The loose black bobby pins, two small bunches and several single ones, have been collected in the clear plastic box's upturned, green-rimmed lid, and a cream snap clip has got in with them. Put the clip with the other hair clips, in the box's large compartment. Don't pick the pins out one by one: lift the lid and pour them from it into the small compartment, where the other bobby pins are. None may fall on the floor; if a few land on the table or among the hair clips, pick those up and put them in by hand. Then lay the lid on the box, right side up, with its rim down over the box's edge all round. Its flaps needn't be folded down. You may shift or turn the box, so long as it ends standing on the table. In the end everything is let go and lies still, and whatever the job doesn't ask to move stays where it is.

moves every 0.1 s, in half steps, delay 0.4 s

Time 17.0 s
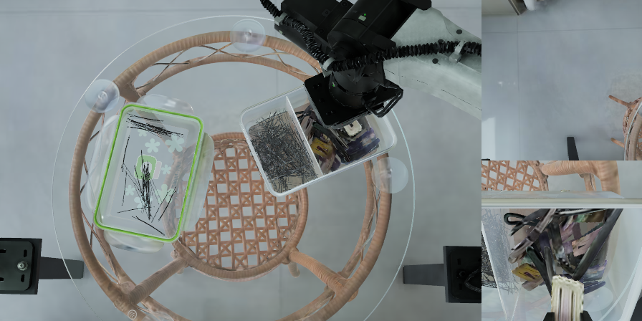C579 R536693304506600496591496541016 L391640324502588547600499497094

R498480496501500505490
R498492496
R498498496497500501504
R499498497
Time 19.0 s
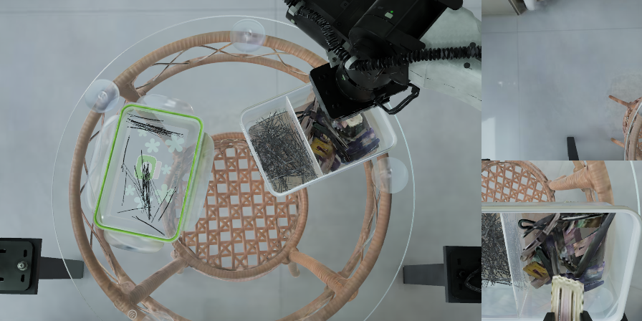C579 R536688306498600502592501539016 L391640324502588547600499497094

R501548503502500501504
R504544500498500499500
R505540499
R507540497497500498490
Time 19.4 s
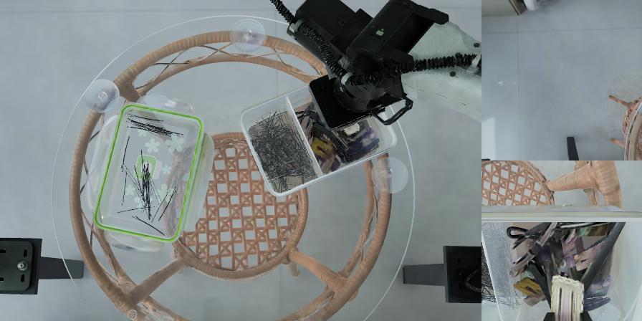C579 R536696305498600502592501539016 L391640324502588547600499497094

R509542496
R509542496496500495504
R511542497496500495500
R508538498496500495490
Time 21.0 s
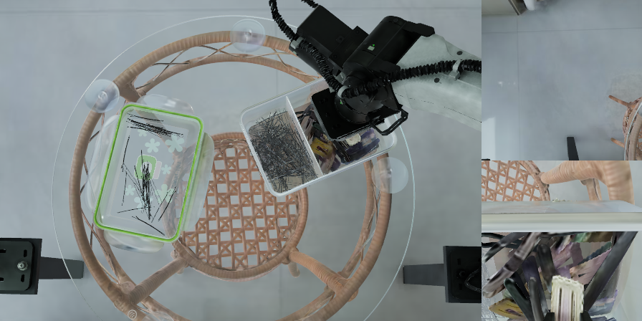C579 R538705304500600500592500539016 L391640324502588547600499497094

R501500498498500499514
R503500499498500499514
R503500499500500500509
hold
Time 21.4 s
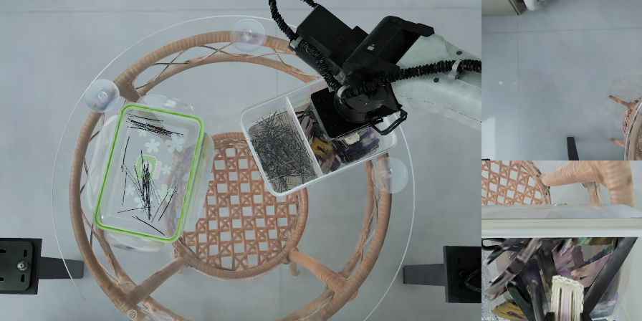C579 R538705304500600500592500539016 L391640324502588547600499497094

hold
hold
R496478495
R490456494
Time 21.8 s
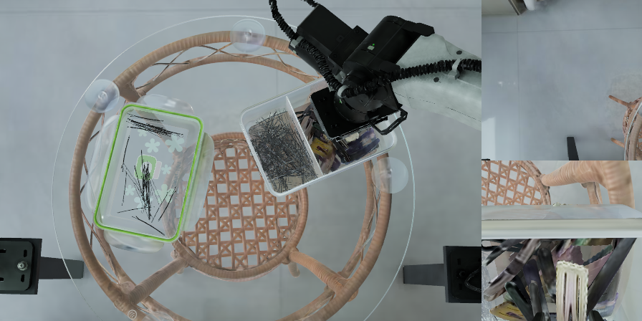C579 R538705304500600500592500538029 L391640324502588547600499497094

R475440487
R458428484
R439444473
R435466461
R453488465496504495500
R467506473494506494500
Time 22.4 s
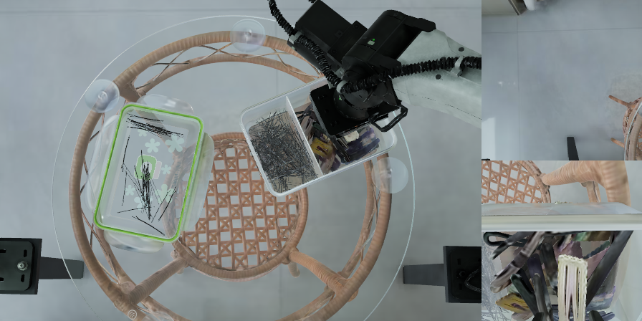C579 R537701304500600500592500539029 L391640324502588547600499497094

R475512480498508496500
R478506487498506499500
R480510490
R483512497
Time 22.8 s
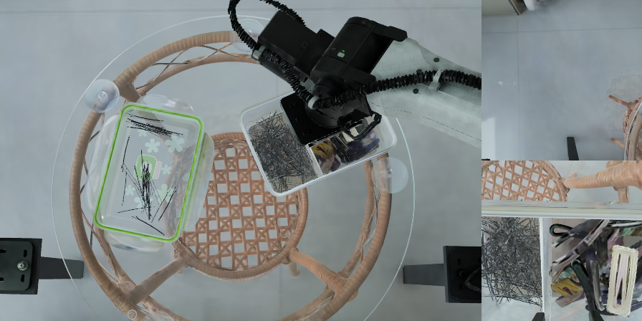C579 R527697300499600501591501541029 L391640324502588547600499497094

R484516500
R485520498
R489522496
R491522495
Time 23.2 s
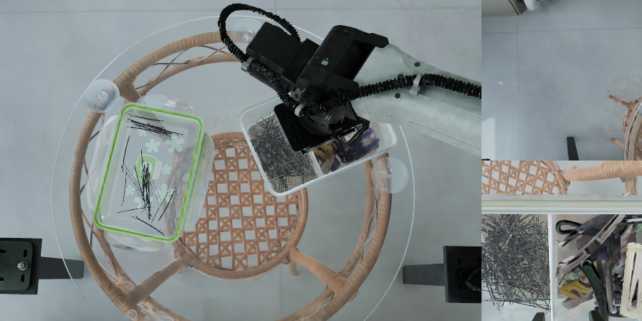C579 R526700298501600499592499540029 L391640324502588547600499497094

R489522496
R489522496
R488516497
R489510496
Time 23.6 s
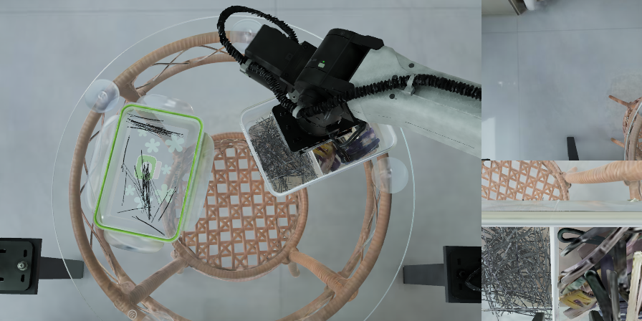C579 R526702299501600499592499540029 L391640324502588547600499497094

R489506496
R491504495
R491504495
R491504495
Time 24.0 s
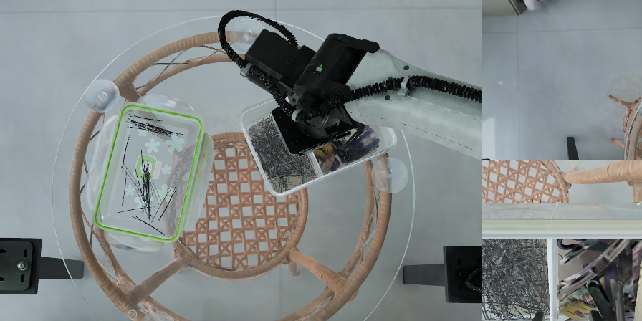C579 R526705299501600499592499540029 L391640324502588547600499497094

R491502495
R493502496
hold
hold
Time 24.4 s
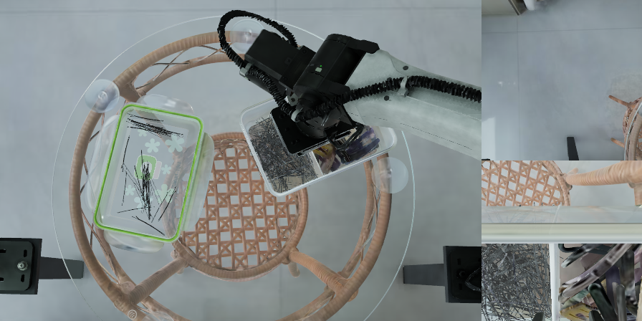C579 R525705299500600500592500539029 L391640324502588547600499497094

hold
hold
R500498500500500500472
R500498500500500500472
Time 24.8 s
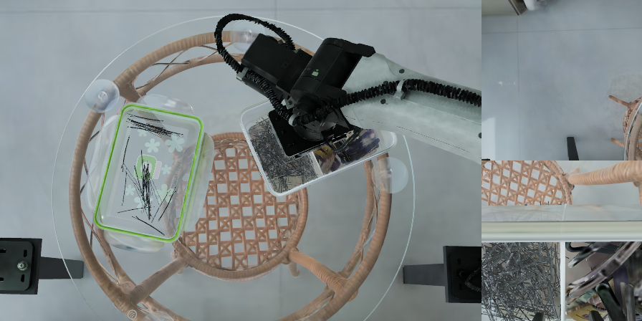C579 R524706298500600500592500539029 L391640324502588547600499497094

R500498500500500500490
hold
hold
hold
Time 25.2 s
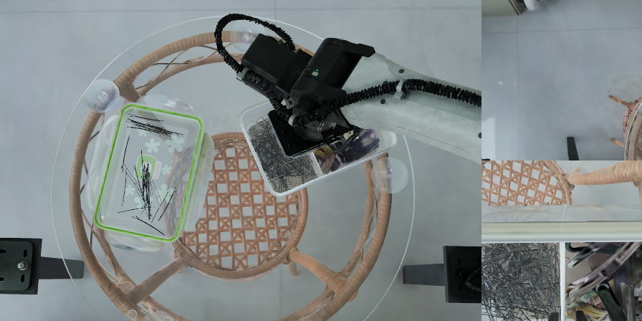C579 R524706298500600500592500538006 L391640324502588547600499497094

R501498503500506500499
R501498503500512500499
R500498504500522500499
R499498506500530500499
R499498509500538500499
R498498511500544500499
R496498514500548500499
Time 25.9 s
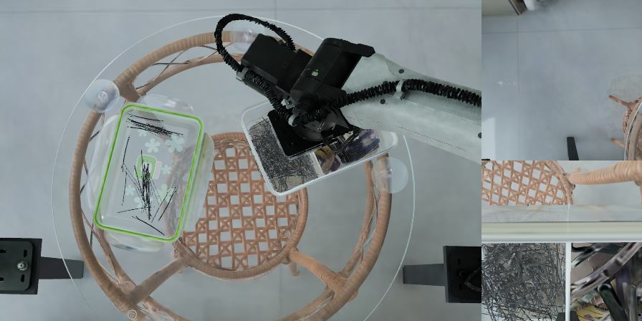C579 R524706298500600500593500537002 L391640324502588547600499497094

R496498514500550500499
R496498514500550500499
R498498515500552500499
R498498515500552500499
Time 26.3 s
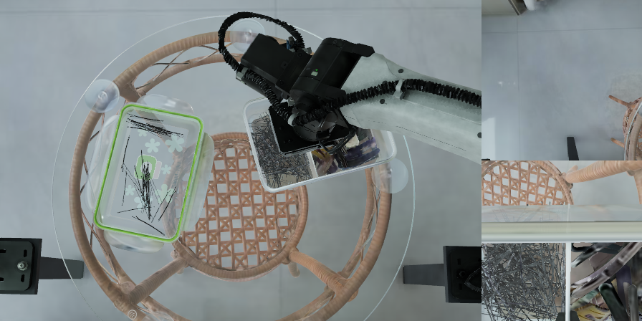C579 R524706298500600500597500522002 L391640324502588547600499497094

R499498518500552500499
R500498519500554500499
R500498519500554500499
R501498522499554502499
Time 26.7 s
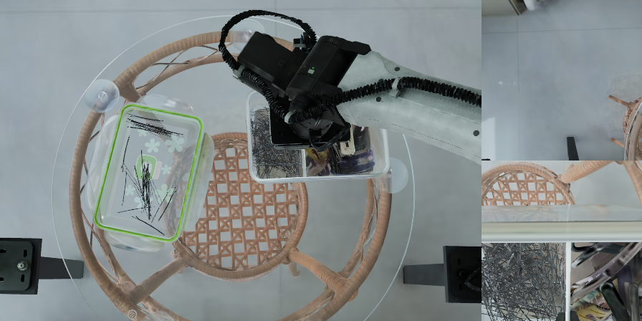C579 R523706299500600500600500501002 L391640324502588547600499497094

R501498522499554502499
R501498522500554500499
R499498521500552500499
R498498520499552502499
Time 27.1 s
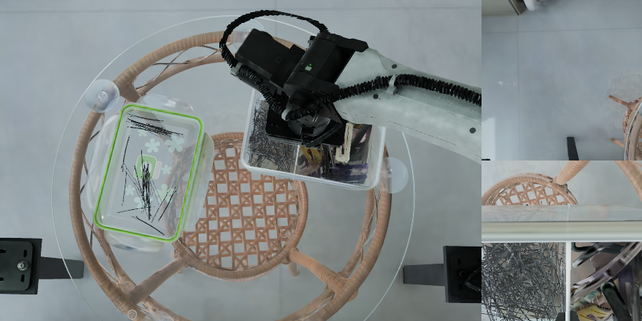C579 R522706299500600500598500479002 L391640324502588547600499497094

R500496519499554502499
R500496519499552502499
R500496519500548500499
R500496516500540500499
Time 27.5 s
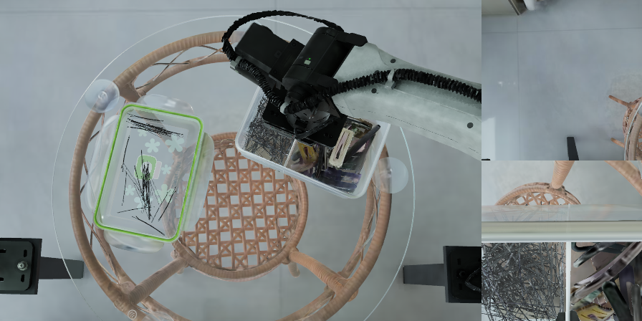C579 R522706301500600500591500458002 L391640324502588547600499497094

R500496516500534500499
R502496515500524500499
R503496514500518500499
R503496514500512500499
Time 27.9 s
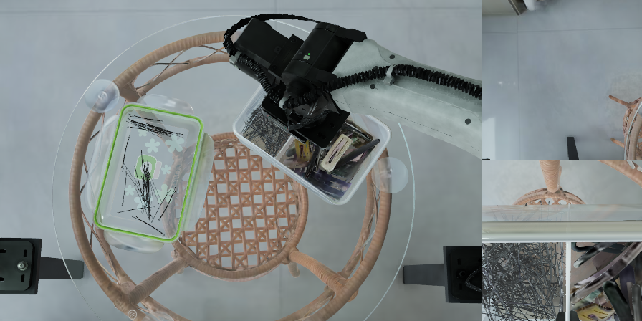C579 R522706302500600500580500440002 L391640324502588547600499497094

R503496514500510500499
R502496513500508500499
R504496512500506500499
R504496509
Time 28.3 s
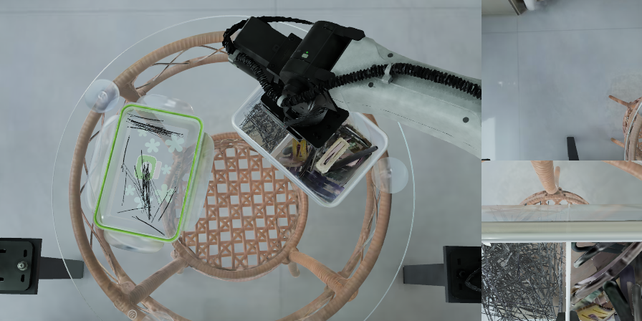C579 R521706302500600500574500433002 L391640324502588547600499497094

R503498507
R501498503
hold
hold
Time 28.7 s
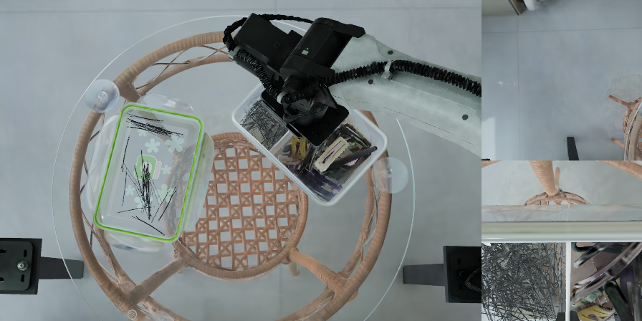C579 R521706303500600500572500430002 L391640324502588547600499497094

hold
R500498500500498500519
R500498500500498500519
R501498498500498500514
R504500498
R504500498
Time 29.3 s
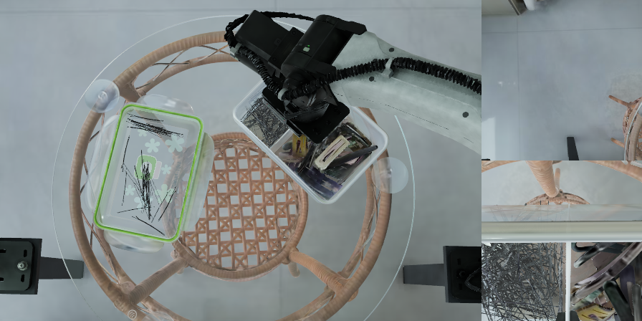C579 R522706304500600500571500429004 L391640324502588547600499497094

R504500498
R520484486495500492500
R535468477490500485500
R522430478497494482500
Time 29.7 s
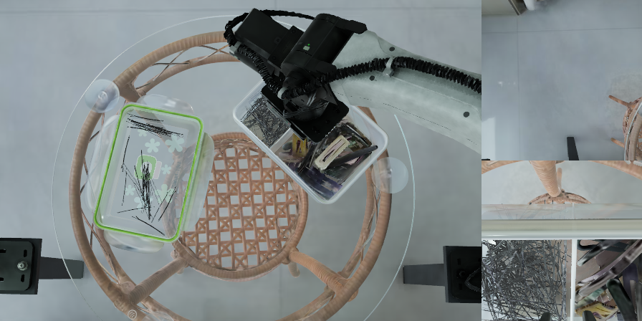C579 R521705304499600500571501429020 L391640324502588547600499497094

R501396487507488485500
R471402482514480488500
R456430469516472484500
R450460458515470479500
R448490459516468477494
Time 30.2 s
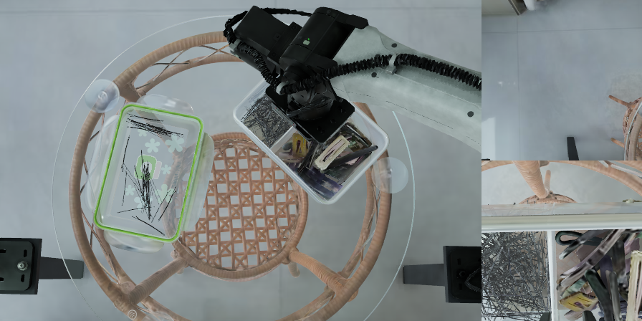C579 R523700303503600498571496430020 L391640324502588547600499497094

R446502465518470478494
R444502469519470481500
R437508473520470486500
R435514477521470489500
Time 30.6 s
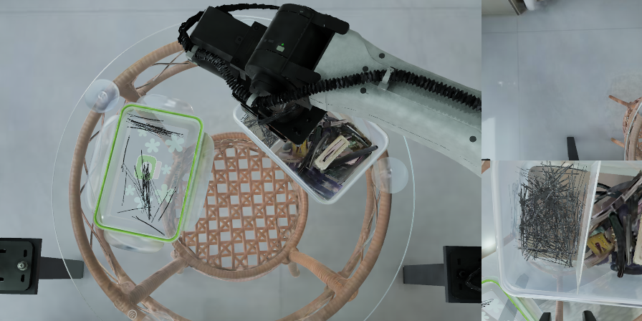C579 R512687300504600507579501439019 L391640324502588547600499497094

R434522479522470490500
R453518485520476491500
R454528487519478492500
R455536489519478495500
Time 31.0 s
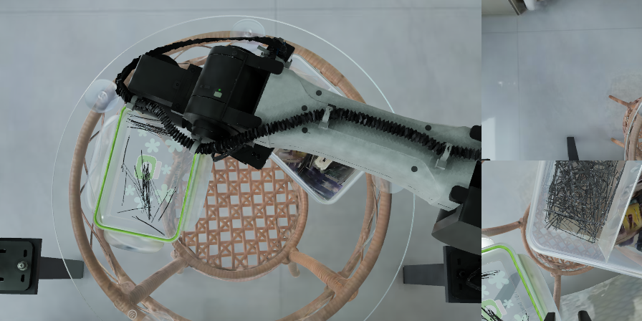C579 R499688294506599515588502452015 L391640324502588547600499497094

R448540490520476498500
R443540489521478501500
R452538490518480501500
R464532494516484500500
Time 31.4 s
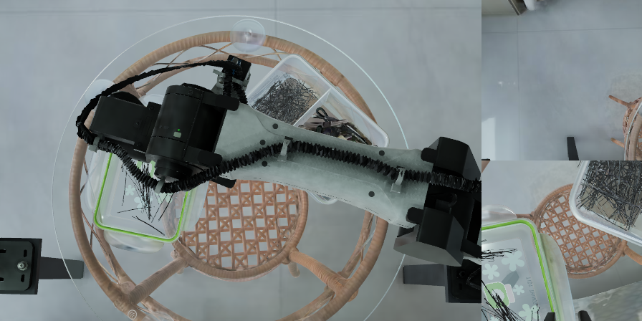C579 R490691291505597522593503462015 L391640324502588547600499497094

R477530495513488498500
R484532495511490497500
R487534494509490496500
R491536492510490495500
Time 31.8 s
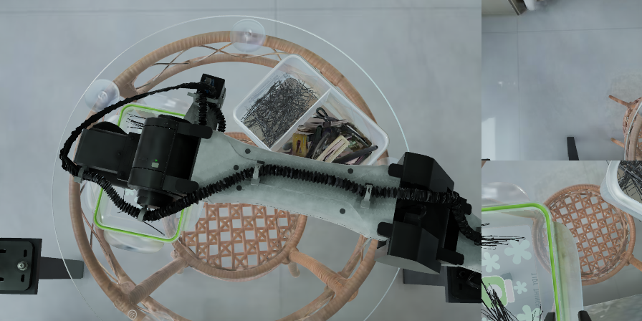C579 R485698288505596527596503472015 L391640324502588547600499497094

R489536491509490494500
R491536492509492494500
R491536492509492494500
R490526497508494498500
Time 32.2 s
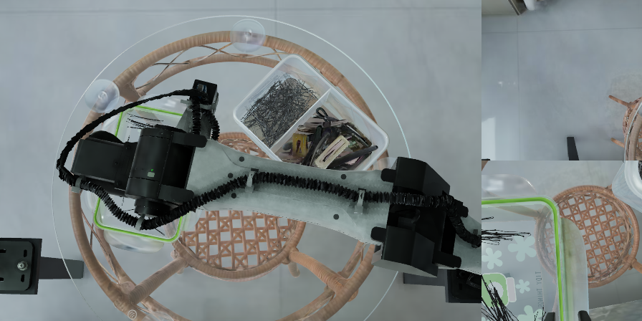C579 R484700287505596529597503475015 L391640324502588547600499497094

R490518497510494499500
R491516499508494498500
R494512499508494498500
R492512498507494500500
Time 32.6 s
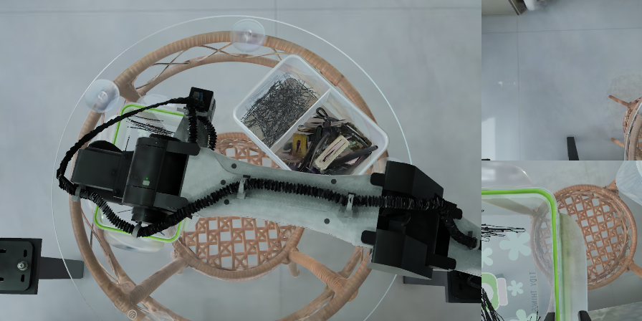C579 R484703286507595529597500477015 L391640324502588547600499497094

R494512499507496500500
R494512499507496500500
R496506500
R496504502
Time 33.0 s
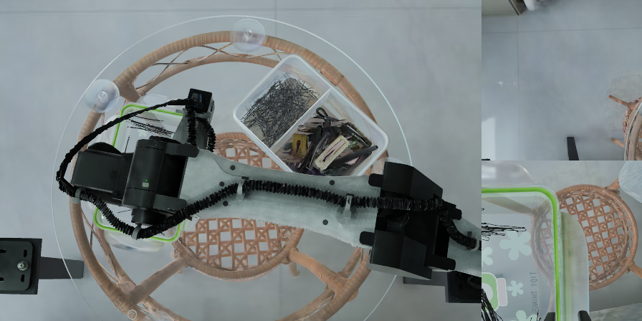C579 R484704286507595530597500477015 L391640324502588547600499497094

R501504503
hold
hold
hold
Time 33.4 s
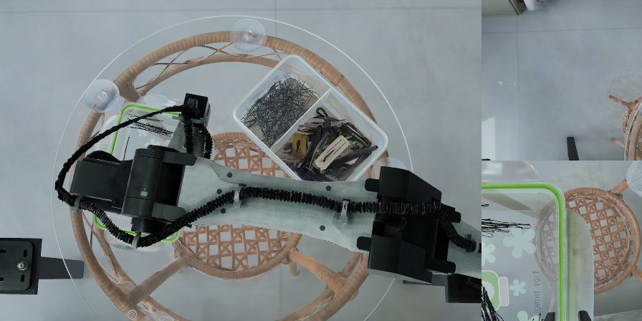C579 R483705286506594533598501480015 L391640324502588547600499497094

hold
hold
R500512500
R498524499
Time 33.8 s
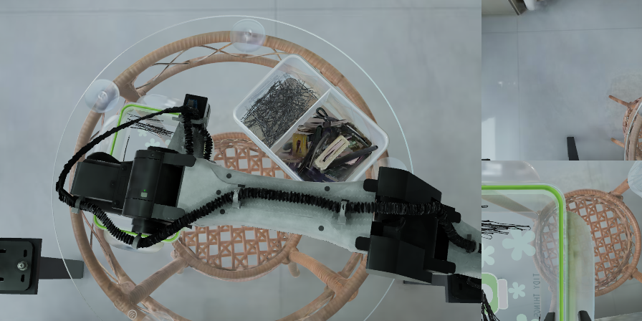C579 R483706286506594534598501480015 L391640324502588547600499497094

R497530498
R494528499
R493526500
R494526499
R497526498
R497520498
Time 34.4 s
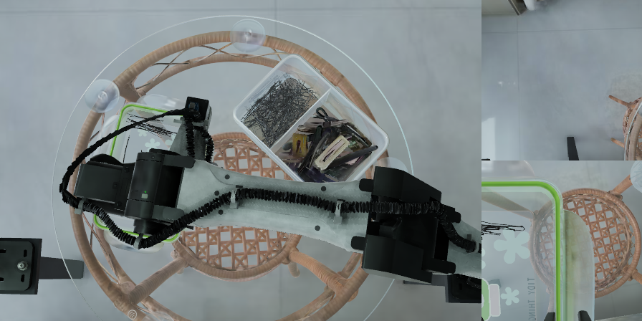C579 R483709286507594534598500480015 L391640324502588547600499497094

R497520498
R496518500
R497518498
R499516497
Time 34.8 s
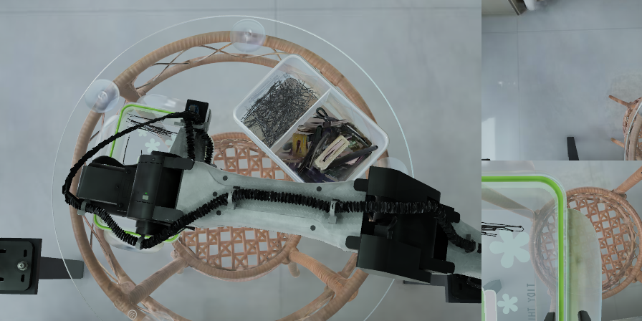C579 R483712286507594534598500480015 L391640324502588547600499497094

R499512497
R499508497
R499506497
R499506497
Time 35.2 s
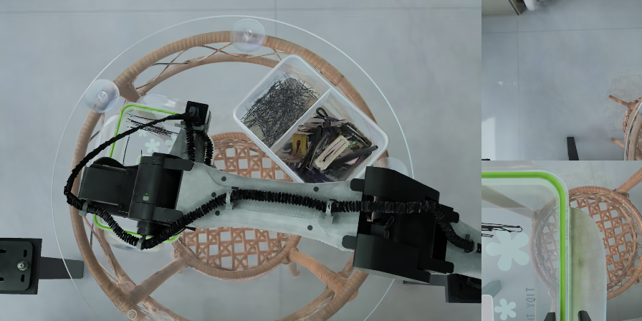C579 R482714286506594534598501480015 L391640324502588547600499497094

R499506497
R499506497
R499504497
R499504497
R499504497
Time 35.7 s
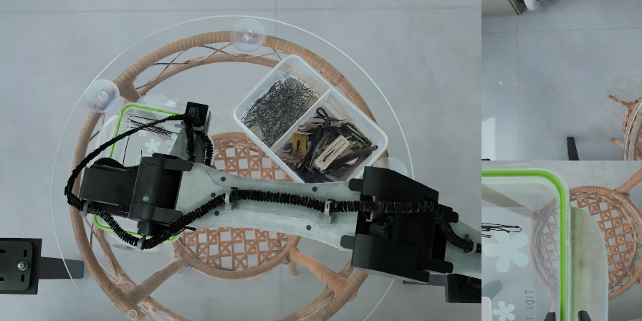C579 R482714286506594534598501480015 L391640324502588547600499497094

R499504497
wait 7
R499502497498500499486
R501502498498500499486
R504502498
R505504499
R505504499
R505502499
